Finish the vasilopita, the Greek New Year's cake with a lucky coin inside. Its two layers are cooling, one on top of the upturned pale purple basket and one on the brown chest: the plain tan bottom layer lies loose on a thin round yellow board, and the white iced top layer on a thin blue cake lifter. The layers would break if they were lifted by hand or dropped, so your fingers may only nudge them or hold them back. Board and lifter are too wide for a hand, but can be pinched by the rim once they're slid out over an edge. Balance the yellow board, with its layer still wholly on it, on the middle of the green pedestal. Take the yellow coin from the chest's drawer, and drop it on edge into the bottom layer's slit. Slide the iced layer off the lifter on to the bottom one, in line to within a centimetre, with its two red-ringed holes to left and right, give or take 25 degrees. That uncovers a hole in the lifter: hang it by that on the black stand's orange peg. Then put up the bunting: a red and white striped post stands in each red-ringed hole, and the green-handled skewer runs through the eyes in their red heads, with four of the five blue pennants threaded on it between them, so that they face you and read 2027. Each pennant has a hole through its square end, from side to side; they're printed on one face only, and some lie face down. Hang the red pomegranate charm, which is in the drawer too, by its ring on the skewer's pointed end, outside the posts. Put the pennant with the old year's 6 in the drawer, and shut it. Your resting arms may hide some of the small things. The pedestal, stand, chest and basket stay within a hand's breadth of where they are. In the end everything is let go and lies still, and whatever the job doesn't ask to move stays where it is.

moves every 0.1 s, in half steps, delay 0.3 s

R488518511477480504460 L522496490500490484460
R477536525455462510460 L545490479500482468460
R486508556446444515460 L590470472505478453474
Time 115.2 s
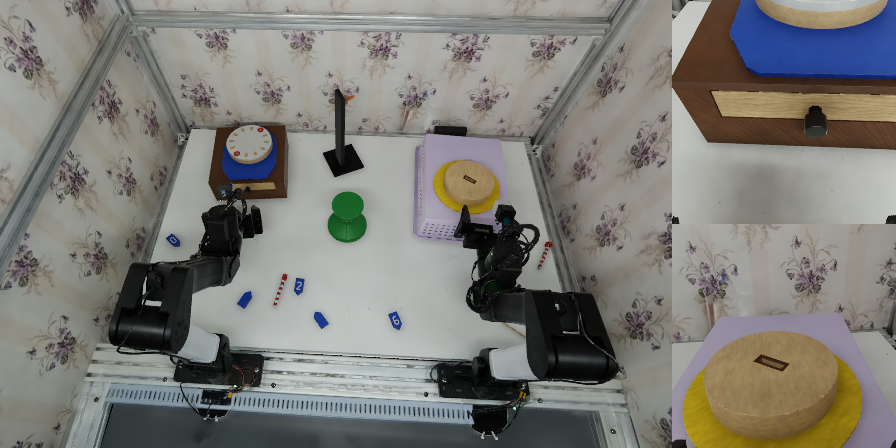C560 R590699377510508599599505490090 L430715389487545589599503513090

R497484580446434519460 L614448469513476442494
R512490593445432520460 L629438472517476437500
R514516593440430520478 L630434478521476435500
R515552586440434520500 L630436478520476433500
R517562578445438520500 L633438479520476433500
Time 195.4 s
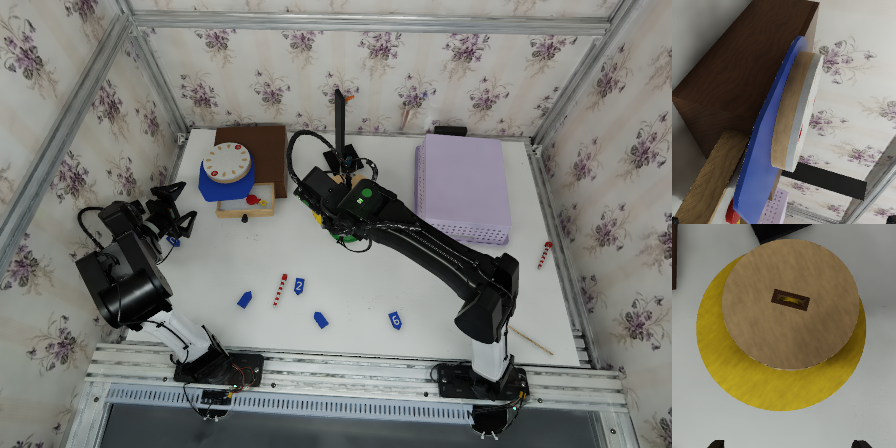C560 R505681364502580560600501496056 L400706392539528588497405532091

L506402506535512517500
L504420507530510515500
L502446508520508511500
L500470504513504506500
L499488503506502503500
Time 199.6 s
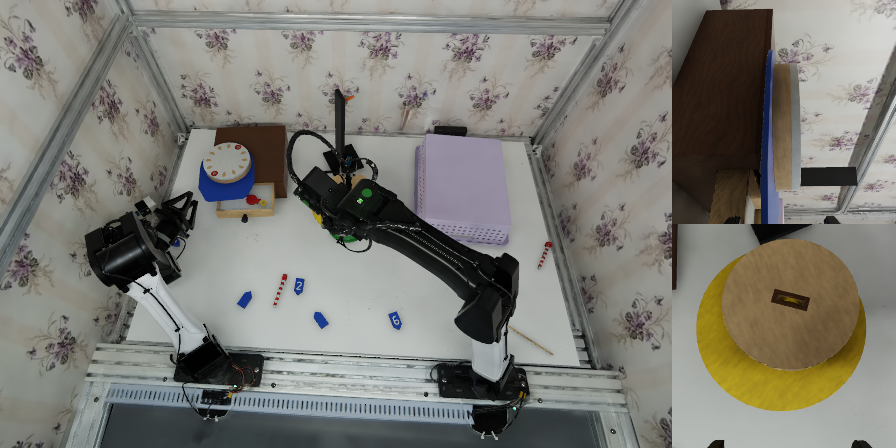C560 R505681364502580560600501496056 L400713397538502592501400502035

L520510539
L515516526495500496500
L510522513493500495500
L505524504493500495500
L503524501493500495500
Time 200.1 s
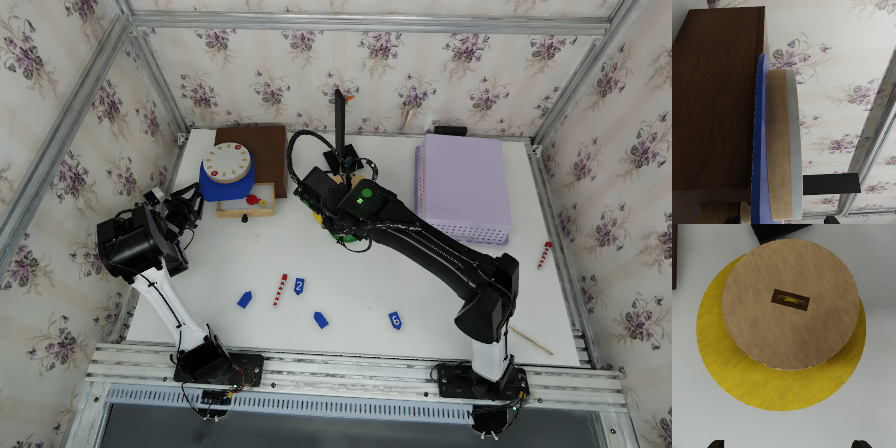C560 R505681364502580560600501496056 L404711404539500592503400498035

L503522501493500495500
L504522500494500497500
L505522501494500497500
L503518501494500497500
L503512501
L503504501
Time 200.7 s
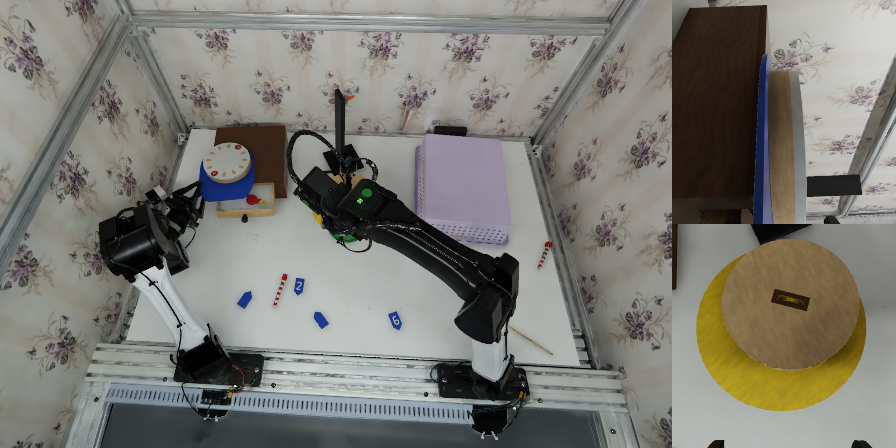C560 R505681364502580560600501496056 L404712405539500592503400499035

hold
hold
hold
L500500500500500500466
L500500500500500500466
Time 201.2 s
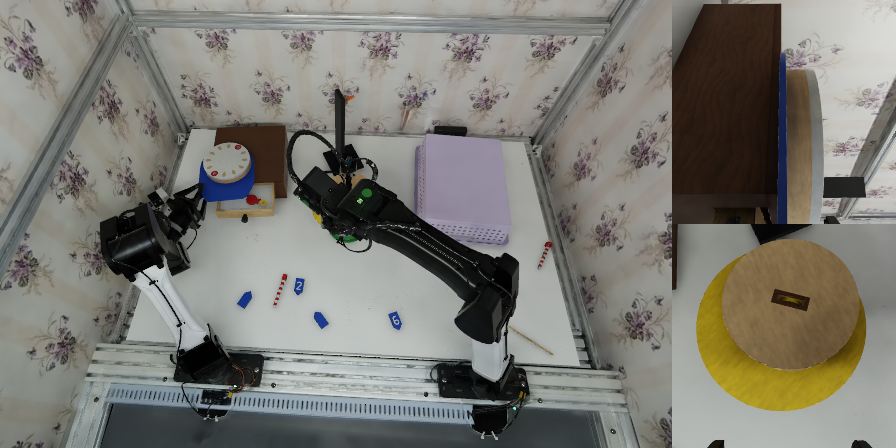C560 R505681364502580560600501496056 L405714405539502592501400502035

L500500500500500500487
hold
hold
hold
hold
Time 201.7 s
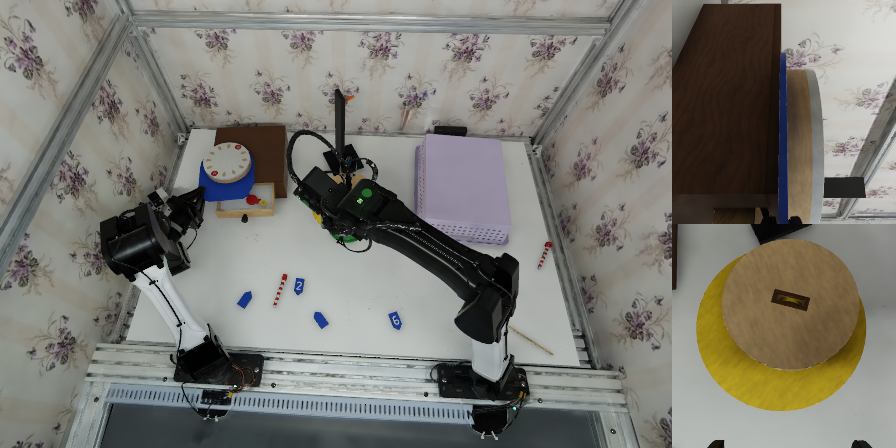C560 R505681364502580560600501496056 L405714405539502592501400502004

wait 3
L500486500496500498497
L502472499493500495497
L502452499493500495497
L502434499494500497497
L502420496
L502408496
L518394495513508506497
L530388492516514507497
L560398489519528510497
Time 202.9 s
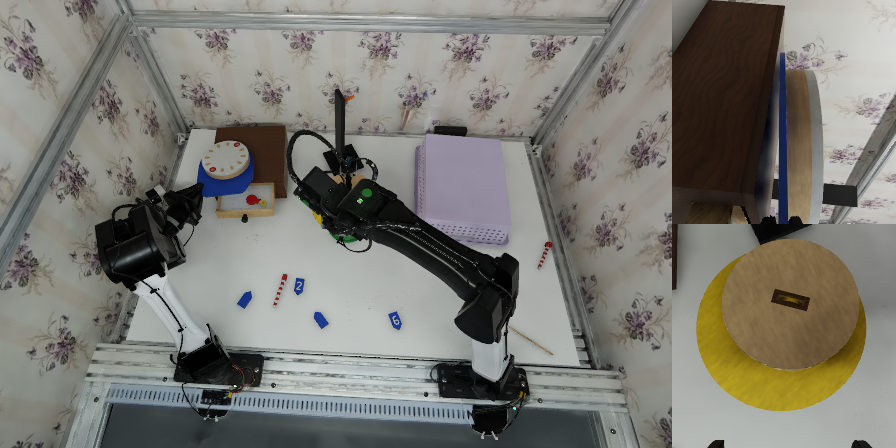C560 R505681364502580560600501496056 L404709405538509592496401511004

L588406484522538510497
L607422482522548510497
L616430477521552509497
L617436475522552506497
L614434474522552506497
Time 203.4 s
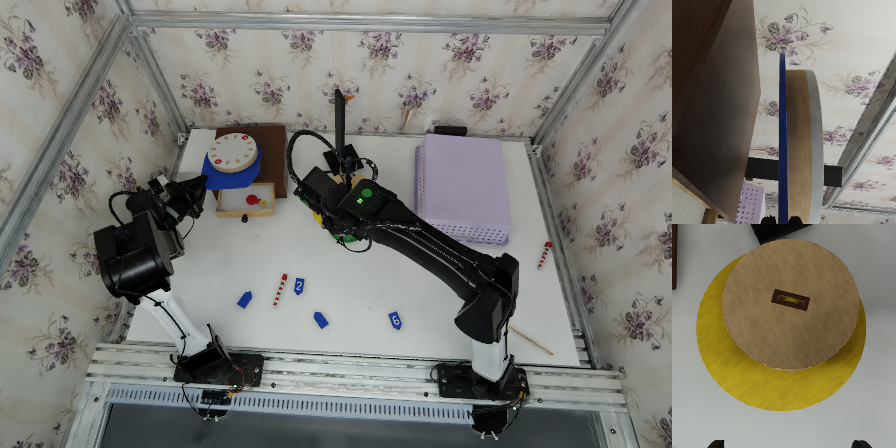C560 R505681364502580560600501496056 L415700404550509586497401512004

L614434474524552505497
L612436475524552505497
L611438476524552505497
L608444475521550504497
L606452476518550503497
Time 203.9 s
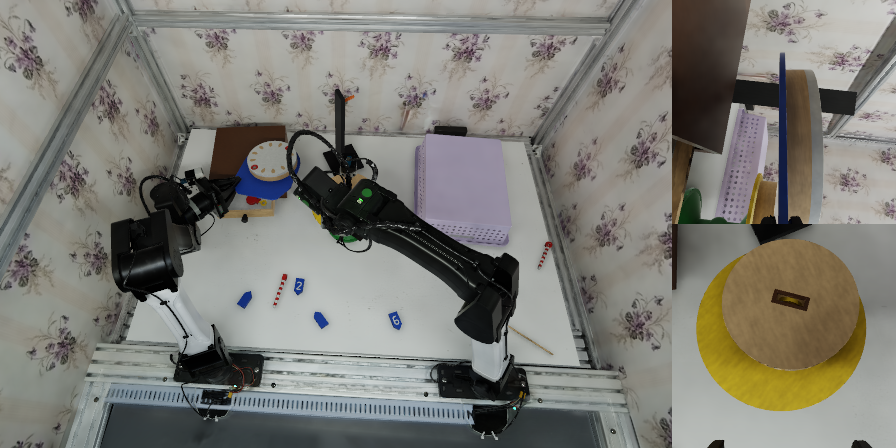C560 R505681364502580560600501496056 L436699402572507569499401512004

L605460474514550501497
L605468474513550499497
L603476475512550500497
L600478477509548499497
L594474479511546498497
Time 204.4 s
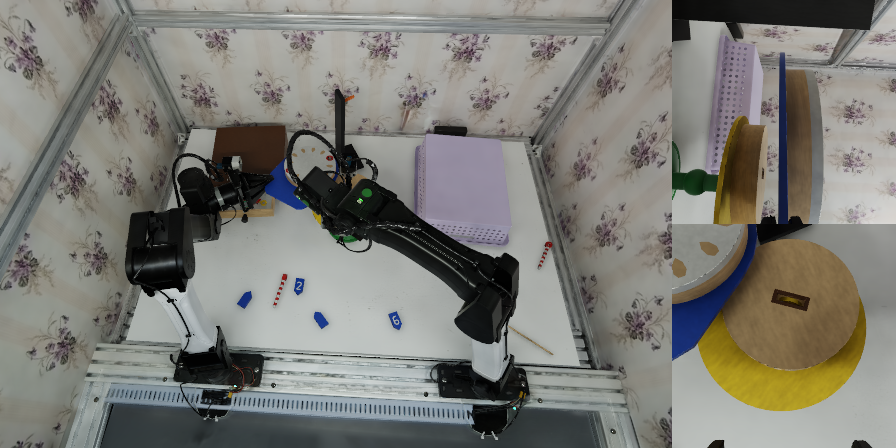C560 R505681364502580560600501496056 L459694398589505545502400507004

L576472484513536499497
L558474488513530499497
L532476491511518498497
L512476493511512498497
L500478496509506499497
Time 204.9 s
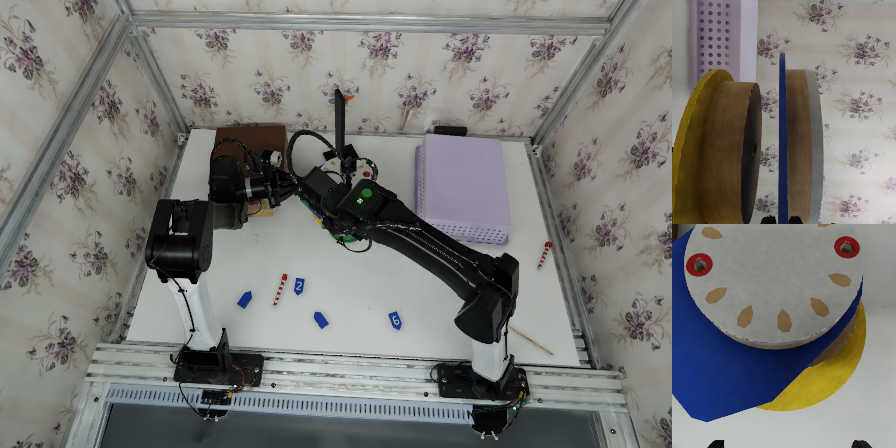C560 R505681364502580560600501496056 L480694395598504519503400505004

L496478498511506498497
L496476498511506498497
L496474498511506498497
L496476498511504498497
L496482498509502499497
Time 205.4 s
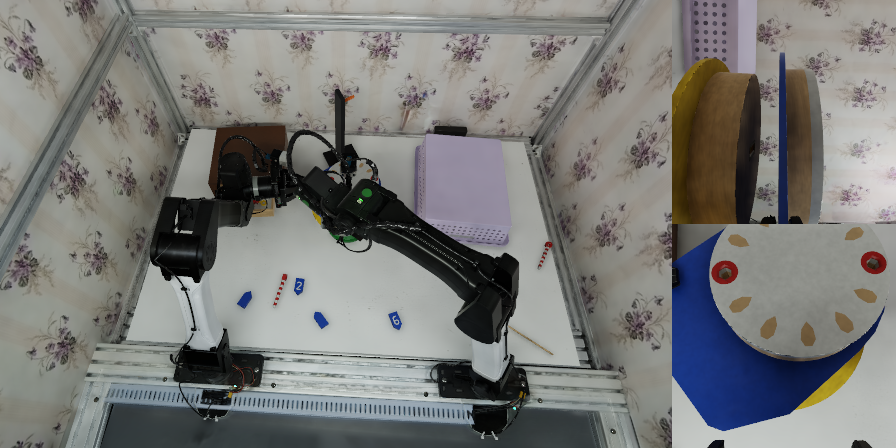C560 R505681364502580560600501496056 L483694395599504515503400505004

L497486499506502499497
L497488499
L498488501
L500494500
L500496500
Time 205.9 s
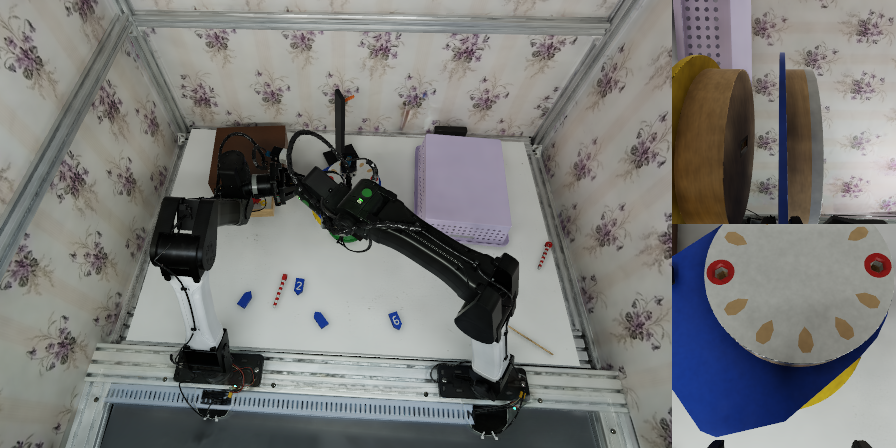C560 R505681364502580560600501496056 L483692394599503512503400501004

hold
hold
R497500502501498502500 L498510504497498499497
R491498505504498502500 L496522505495498499497
R491508517505494504500 L495532507493498500497
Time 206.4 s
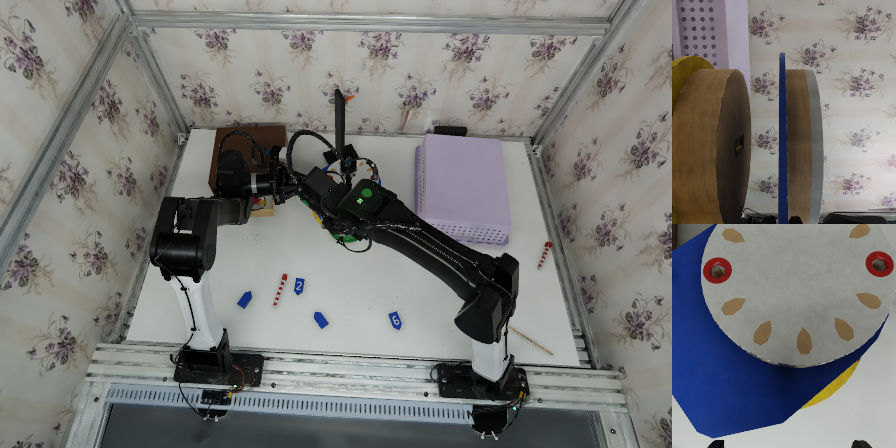C560 R505681364502580560600501496056 L483691394599502512502400501004

R494522529505492504500 L495544507491498501497
R501534534504492502500 L497554506489500502497
R508532539505494504500 L499556503489500502497
R509526536506494506500 L499544503491500501497
R508522530506494506500 L500534500
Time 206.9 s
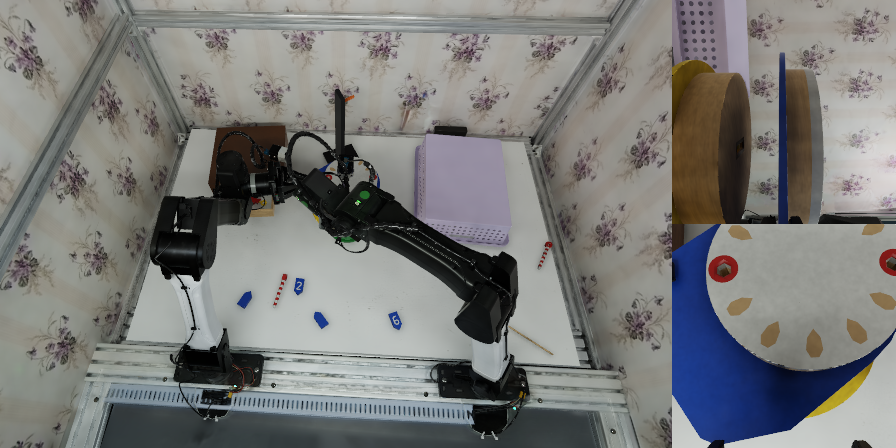C560 R504684366500579561600501498056 L482692395599502513502400501004

R504516523504496507500 L500528500
R504514519504496507500 L500526500
R503514514503498505500 L499528498494500501497
R503516510 L499528498494500501497
R502516508 L499526498494500501497
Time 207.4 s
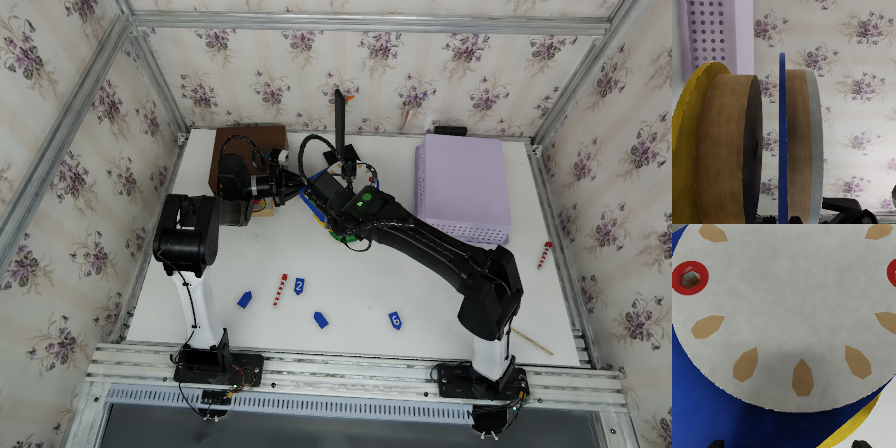C560 R506693372499579561600501499056 L482695396599502513502400502004

R504518507 L499520498
R507512505501498502500 L501514497
R508506502498498501500 L501506497
R510500501
R509500499
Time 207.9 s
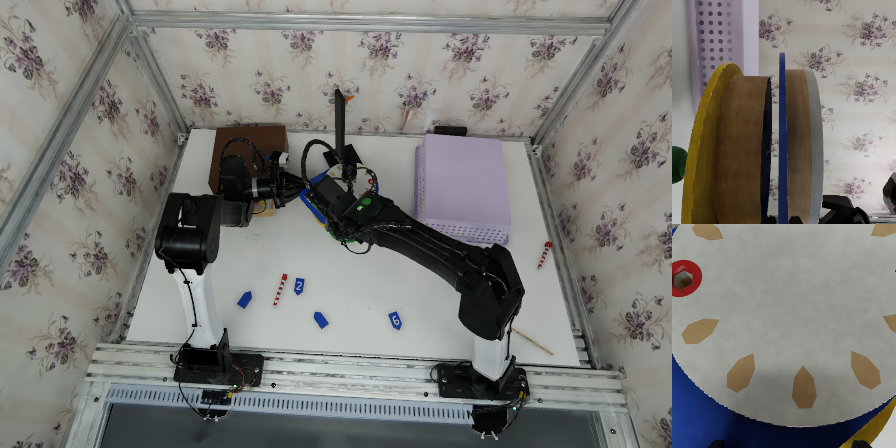C560 R506698373499578562600502499056 L482698396599503513502400503004

R509500499
R509500499
R509500499
R509498499
R506498499 L502496499
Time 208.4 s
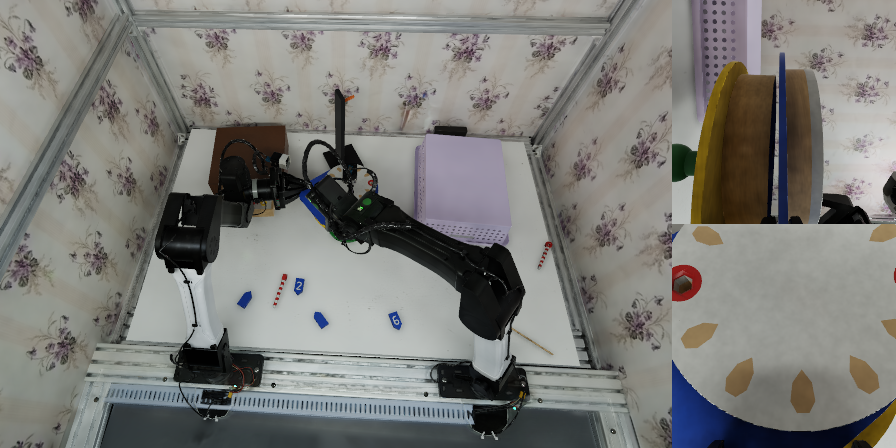C560 R506698373498579562600502500056 L482699396599503513502400505004

L502496499
L502496499
L502496499
hold
hold
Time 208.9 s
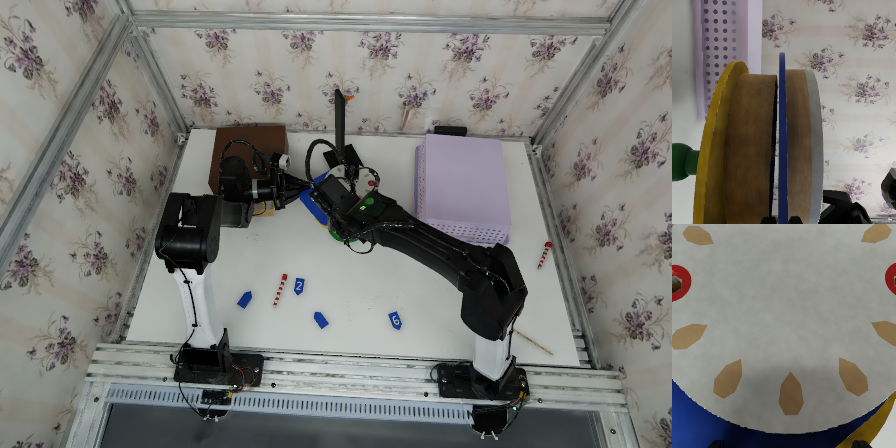C560 R507698373498579561600502500056 L482699395599503513502400505004

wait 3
R500500504 L500494496
R500500512 L498492489
R502500511 L497490483
R500500512 L497488479
R498500508 L498488473504500500497
R495500507 L500490468506500499497
R495502507 L499490459506500499497
R495502507 L497490455506502499497
R497502506 L497490451
